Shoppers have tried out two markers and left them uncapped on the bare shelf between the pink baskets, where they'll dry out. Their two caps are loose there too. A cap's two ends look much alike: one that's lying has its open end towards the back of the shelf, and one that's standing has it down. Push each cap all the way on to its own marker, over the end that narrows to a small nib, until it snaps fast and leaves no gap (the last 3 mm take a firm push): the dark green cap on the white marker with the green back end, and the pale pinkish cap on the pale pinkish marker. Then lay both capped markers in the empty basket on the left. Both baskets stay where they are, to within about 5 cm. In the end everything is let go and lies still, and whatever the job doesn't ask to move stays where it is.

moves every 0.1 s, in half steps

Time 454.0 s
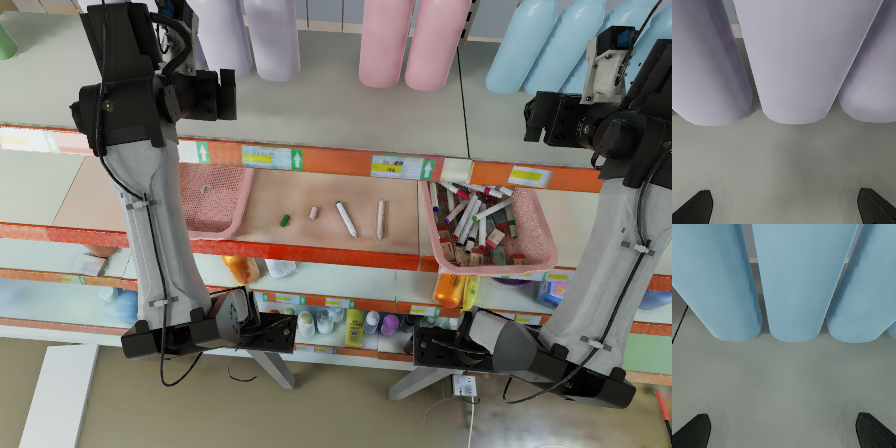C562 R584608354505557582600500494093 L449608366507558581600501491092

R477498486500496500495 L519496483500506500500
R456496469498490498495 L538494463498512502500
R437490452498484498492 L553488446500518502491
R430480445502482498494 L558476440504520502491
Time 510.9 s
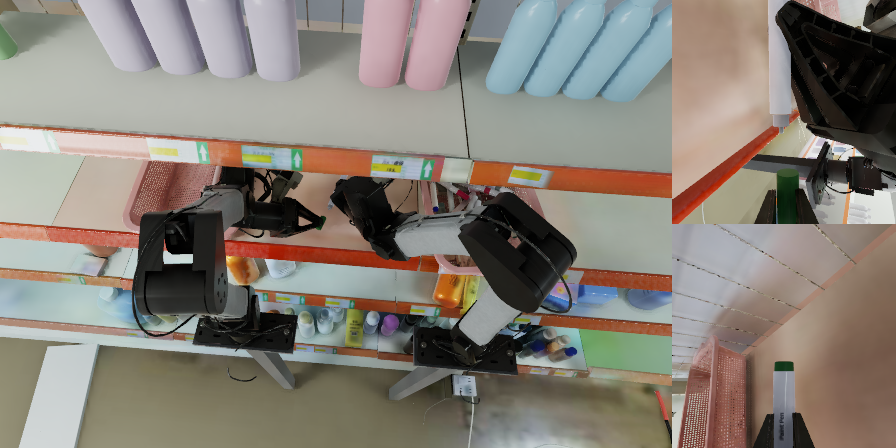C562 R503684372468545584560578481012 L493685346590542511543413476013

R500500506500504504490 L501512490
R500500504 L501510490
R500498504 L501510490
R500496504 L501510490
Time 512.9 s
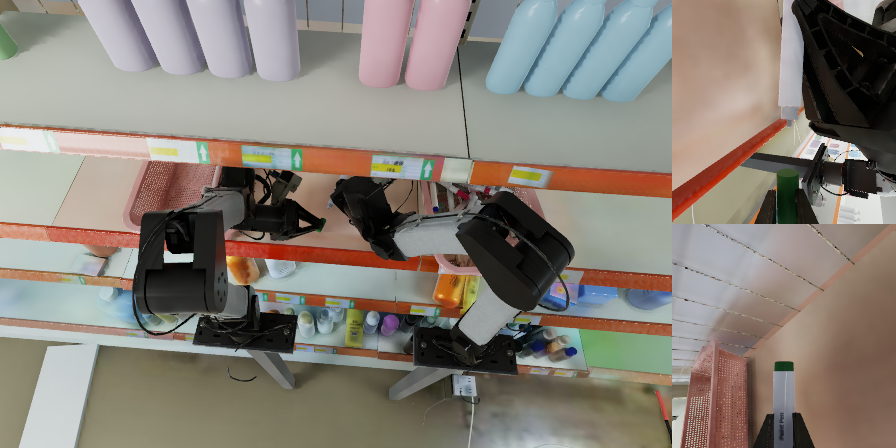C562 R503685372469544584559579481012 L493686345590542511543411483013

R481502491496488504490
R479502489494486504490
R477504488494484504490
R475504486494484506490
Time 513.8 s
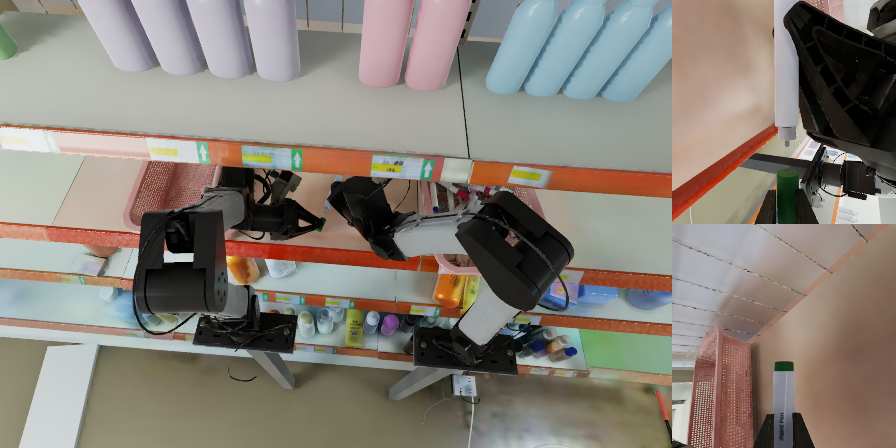C562 R500685371462545580558580482012 L493686345590542512543411484013

R462512465490474505490 L499492512508500501490
R462512465490474505490 L499492512508500501490
R470508468494482502490 L501492514508504501490
R482506473498492498490 L505490512508508501490
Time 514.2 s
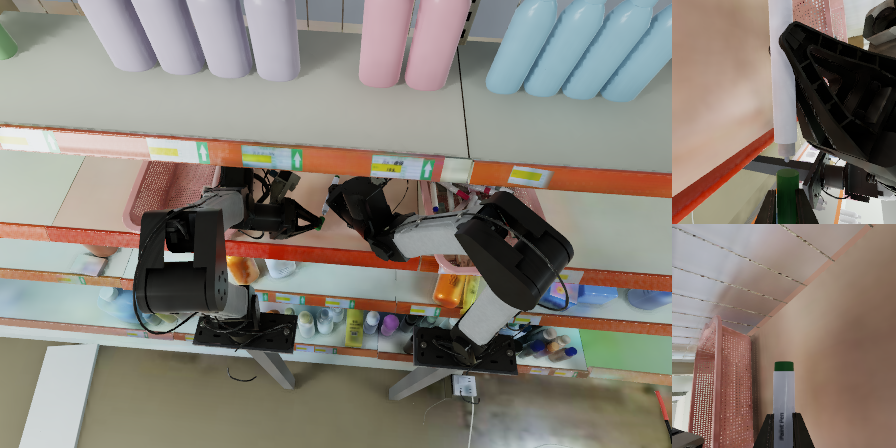C562 R499686369459547578558580483012 L492686346590542512544411484013

R487504479 L505490514510508501490
R493500484500498498490 L505486516514508501490
R497500486500500498490 L505488516514510501490
R501498488502504496490 L507488516514510501490
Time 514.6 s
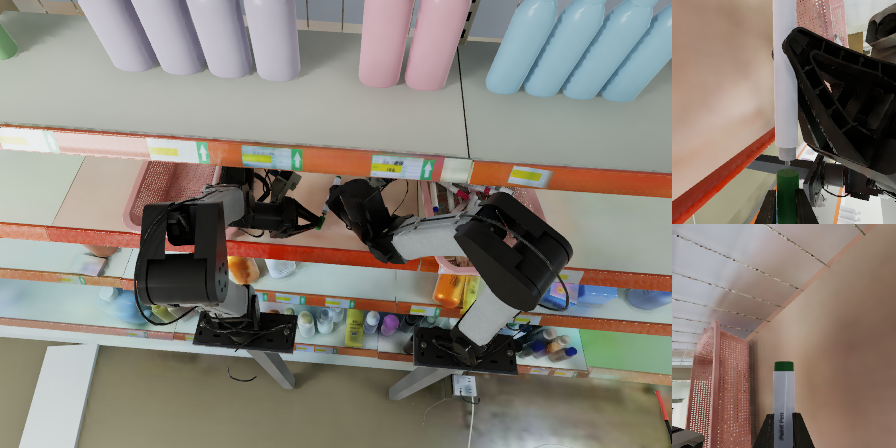C562 R499686369462546580558579482012 L493686347590542511543411483013

R501500490 L507488514512510503490
R499500490 L507488510512508503490
R499500490 L507488508510508501490
R497500490 L507488508510506501490
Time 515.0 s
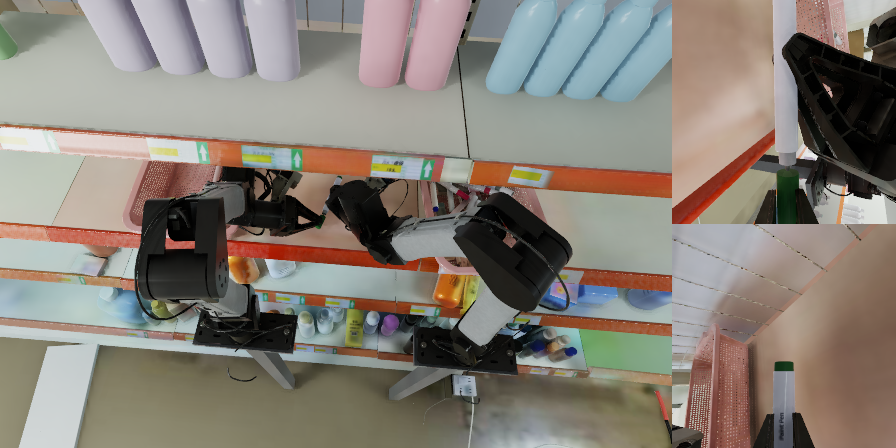C562 R500686369464546582558579481012 L493686348590542510543412480013

R497502488 L507488508510506501490
R497500488 L507488508508506501490
R495500488 L507488508508506501490
R495500488 L507488508508506501490
R495502488 L507488508510506501490
R495500488 L507488508508506501490
R495500488 L504488506508504499490
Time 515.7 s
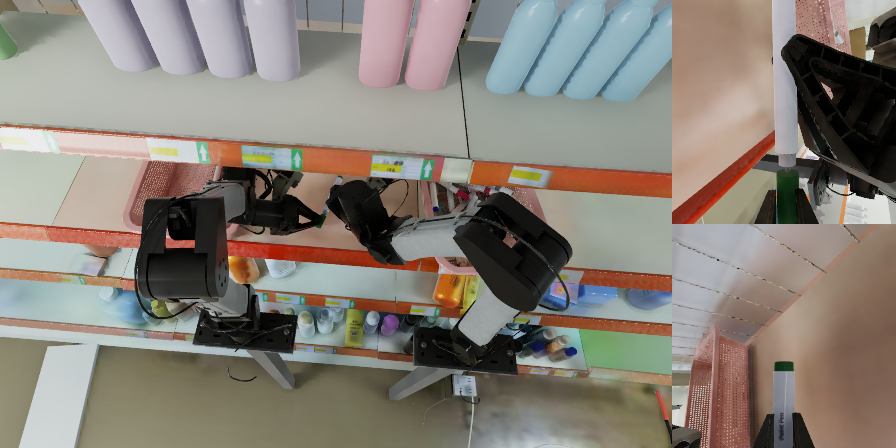C562 R500686369465546582558579481012 L493686348590543510544413479013

R495502488 L504488504506504500490
R495500488 L504488504506504498490
R495502488 L504488504508504497490
R495502488 L504488504508504499490
R495502488 L504488504506504498490
R495502488 L504488504506504498490
R495502488 L504488504506504498490
R495500488 L504488506506504498490
R495500490 L504486506506504498490
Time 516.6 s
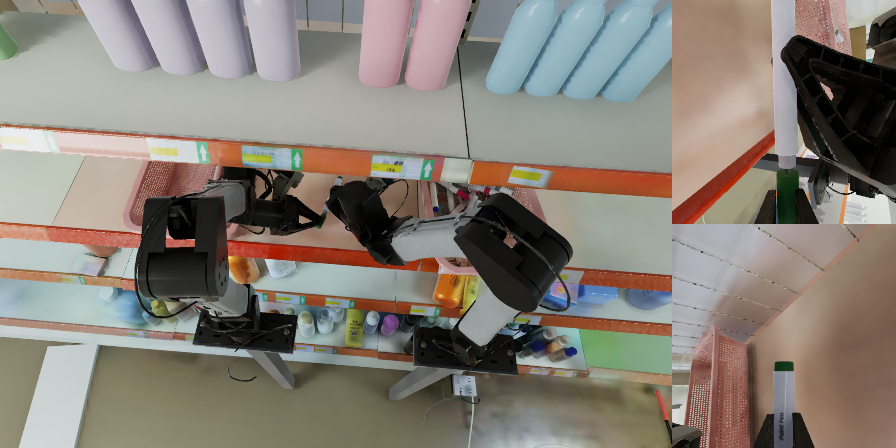C562 R500686369465546582559579481012 L493687348590543509544413479013

R497500492 L504488506508504497490
R497500492 L504488506506502498490
R497500492 L504488504506502498490
R498500494 L504488504506502498490
R498500494 L504488506506502498490
R498500494 L504488506506502498490
R497500492500498500490 L502494506504502500490
R497500490 L503500508500500500490
R482508477496490500490 L501494518504500500490
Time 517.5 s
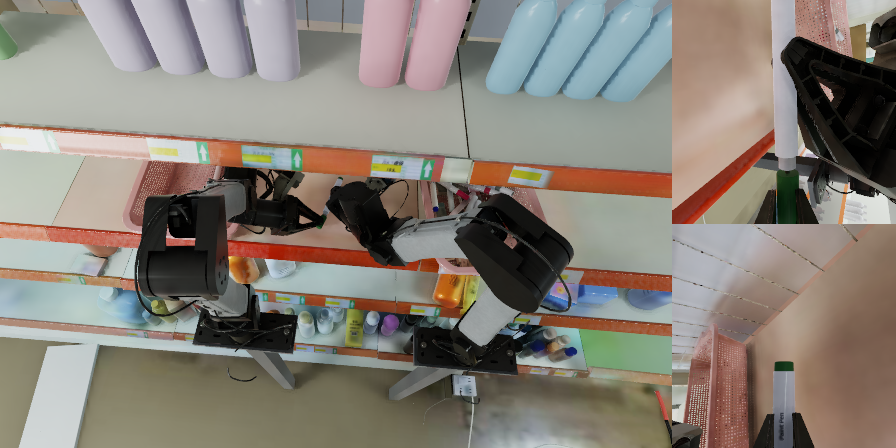C562 R500686368465546582559579481012 L493687348590543508544412479013

R466512464492482503490 L500486526510498499490
R448516449488472505490 L498478536516498499490
R436522436484462505490 L497472542520498499490
R425528423482454505490 L495466546522498499490
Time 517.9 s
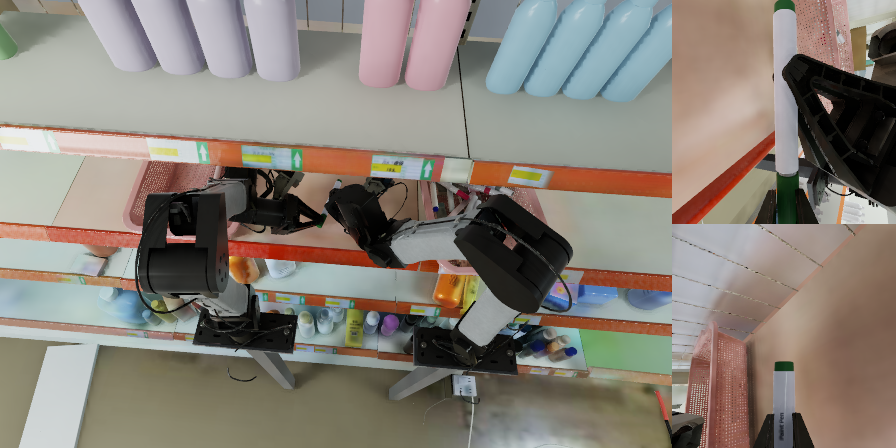C562 R499687367465546581558579480012 L493687349590543509544412480013

R422532415480448505490 L497462548528498498490
R418534407478444505490 L497458550530500498490
R411536400476440506490 L498454552530500498490
R413536402476440506490 L498454552532500498490
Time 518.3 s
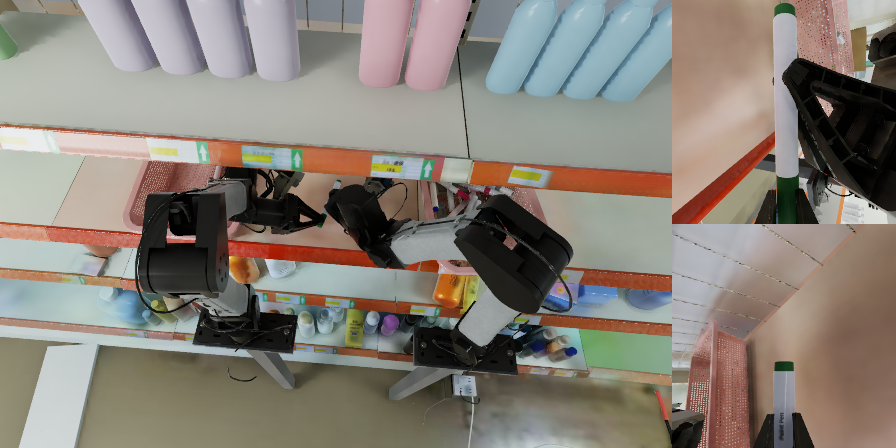C562 R499687367465546581558579481012 L493687349590543509544412481013

R413536404476442506490 L498456552532500498490
R431526426482454505490 L499464540526500498490
R448518449488466503490 L500472530520502499490
R466510468492478503490 L501480520514502499490
R481504485496486500490 L503488512510502499490
R485502487498488500490 L501488512510502499490
R496498498500496500490 L500494506506502500490
R507492508502502498490 L500496500504502500490
R513490515504506498490 L500500496502502500490
R519486521506510498490 L502502494500502500490
R522484523508512497490 L501504492
R524482522508512497490 L501506490498502500490
R528482526510516497490 L501506486
R532478530510518497490 L501508484496502500490
R536478534512520497490 L501510482
R540476535512522495490 L503512482494502500490
R540476535512522495490 L503510482
R538476535512522497490 L501512482494502500490
R538476535512522497490 L501510482
R540476535512522497490 L503510482
R538476535512522497490 L501510482
R538476535512522497490 L501510482
R540476535512522497490 L501510482
R540476535512522497490 L501510482
R519488519506512498528 L501506490498502500490
R500500500500500500528 L500502500500500500490
R500500500500500500519
hold
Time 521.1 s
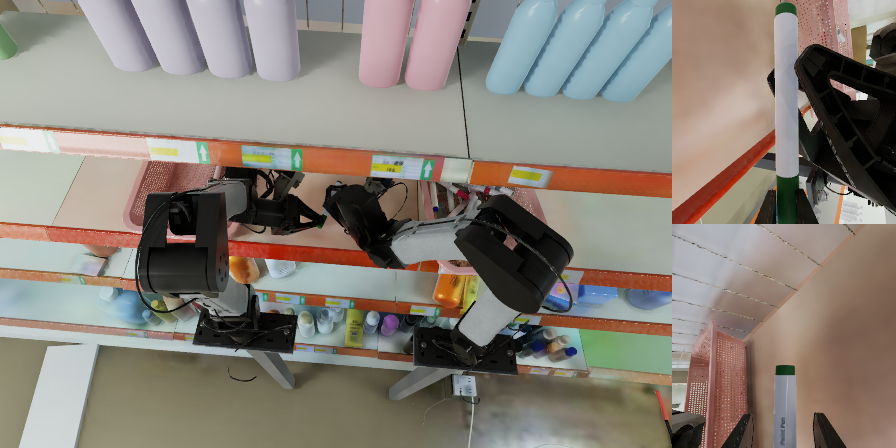C562 R499687367465546581559579481039 L493687348590543508544412481013

R510492493
R515486483
R520472469 L482498503504494506490
R522458464504504506500 L466494508511488509490
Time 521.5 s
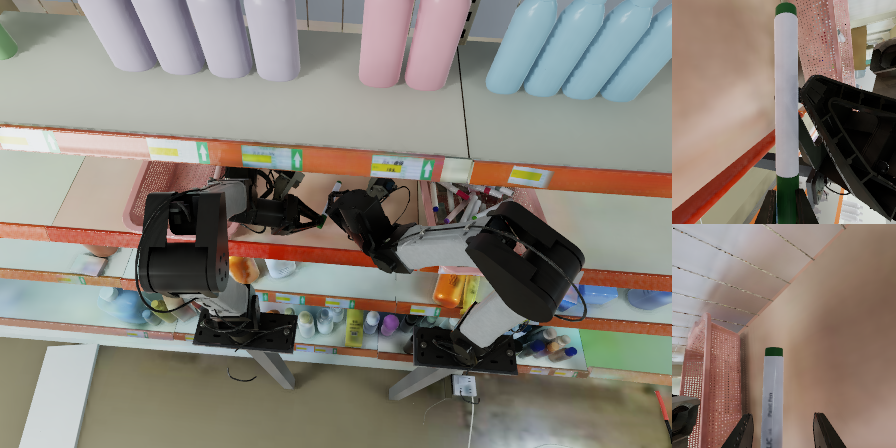C562 R501687362464549579561577480039 L493687348590543509544412481013

R526458466506502500500 L441488514521482519490
R528464472506500494500 L423484521530476526490
R521474487506500494500 L439492516526482524490
R519480491507494487500 L437494516526484526490
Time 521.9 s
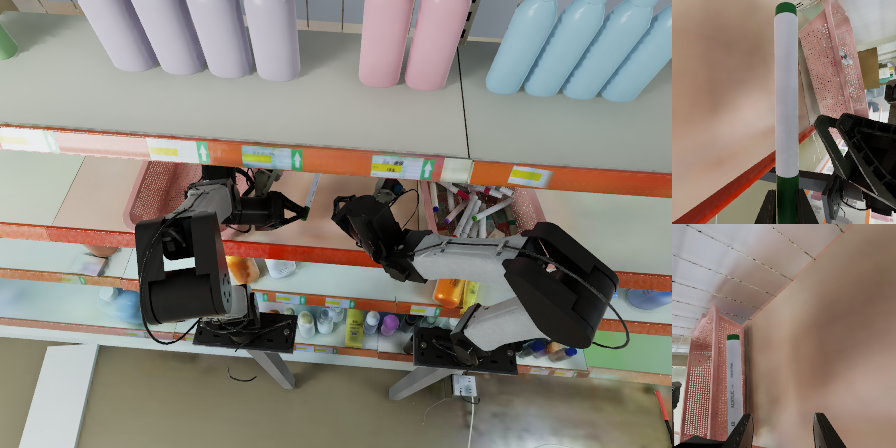C562 R504683357463549579563576482039 L484684351585547523552418477013

R523488486507486478500 L427494515524482526490
R521488489507486480500 L433492515522484525490
R517484491509482479500 L429488519526484528490
R519490489508478475500 L419482523530484532490
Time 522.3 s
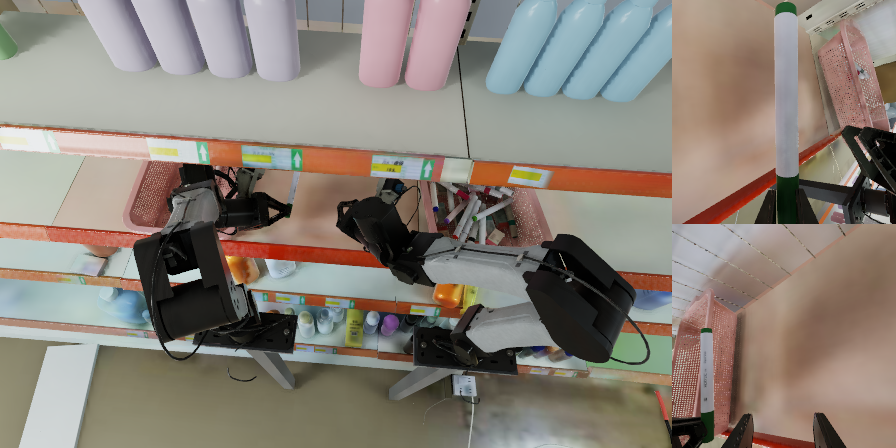C562 R506682353461553576573568490039 L473683353577552537562426476013

R520492493507482478500 L427482523526486530490
R520490493508480477500 L423484521526488534490
R521492491508478475500 L417488520525486536490
R520492493507480480500 L421488517520486535490
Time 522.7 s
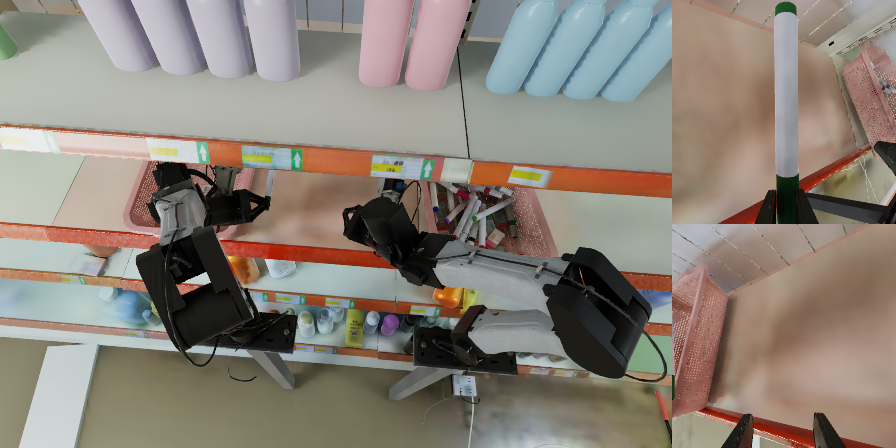C562 R509682350459557572582558501039 L462681357566556550573438473013

R521492491507478478500 L419492517519488539490
R525496488508478475500 L413496518517488543490
R521494491509480479500 L419500515513490539490
R525494488508478477500 L415506520511490543490
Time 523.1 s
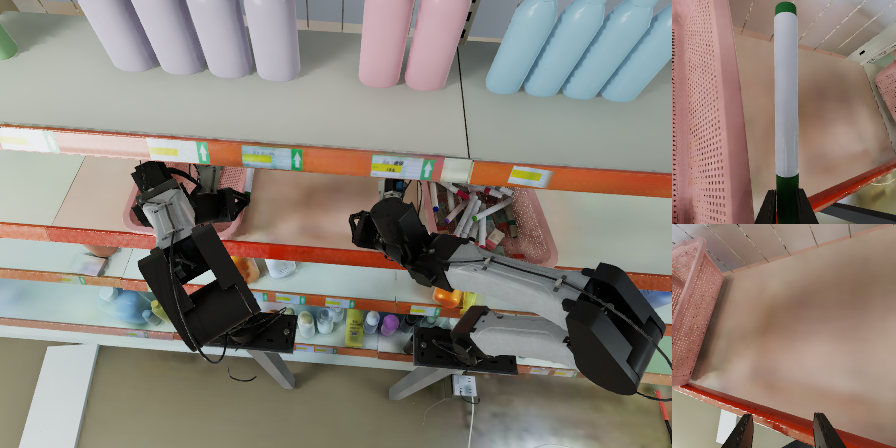C562 R513682346458561567587547512039 L451680359553561559584452474013

R529498484508476473500 L407514522507490548490
R525496488508480477500 L419518517503492542490
R525494488508478475500 L417524516499492544490
R531498484508476473500 L411530518497492550490
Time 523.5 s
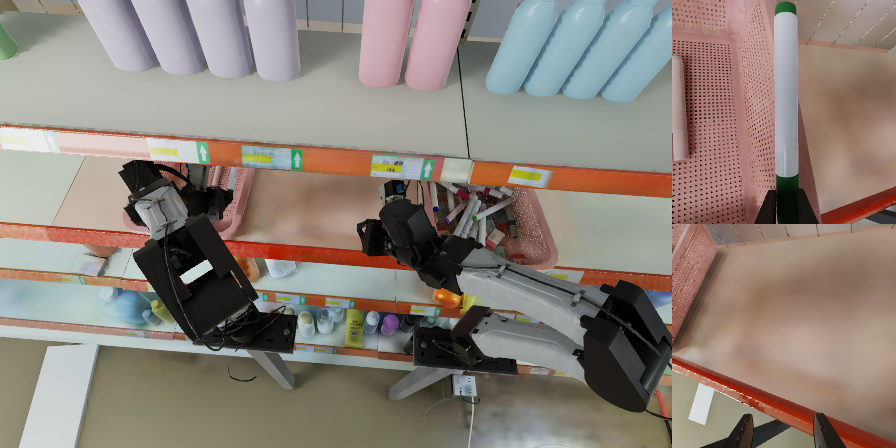C562 R518683342459566563591535523039 L440684363539568562592470475013

R525494490509480479500 L425524513497492542490
R525494490511476479500 L425528511491492545490
R531502484508474473500 L417532514491492551490
R537502477508468469500 L411536514488490557490
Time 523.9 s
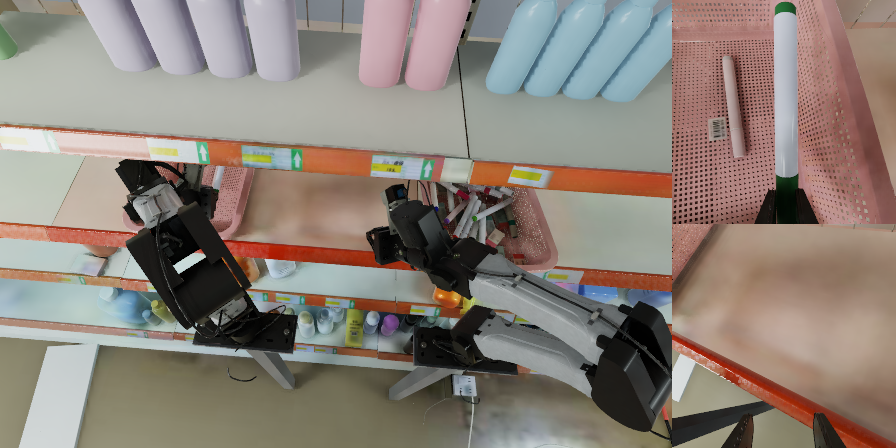C562 R523684339460570559591522536039 L430689366523575563597490477013

R535500478510466467500 L414538510484490559490
R531498482510466471500 L420538503482490559490
R529498484510468473500 L424538501480490559490
R523496488510474477500 L427538495478490560490
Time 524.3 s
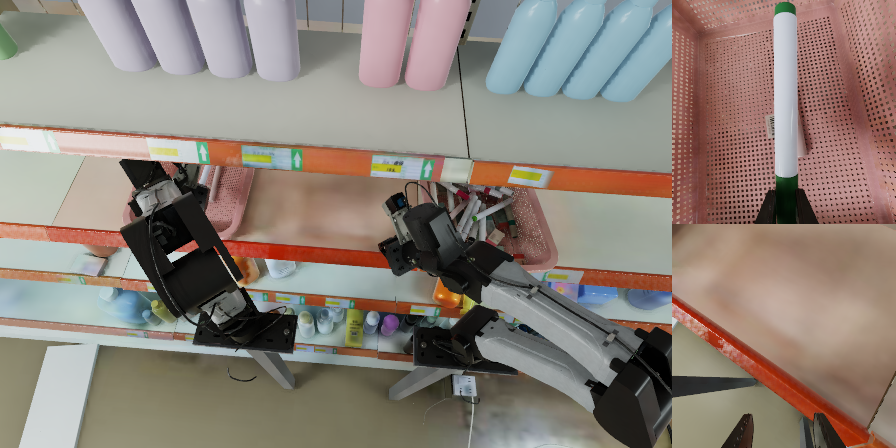C562 R528685334462575554586507551039 L419692370499580561596517479013

R517494491509478481500 L431540489476488558490
R512494499507486489500 L437542482476488554490
R506492506506494496500 L443540480477486550490
R502492506 L448542479479488542490
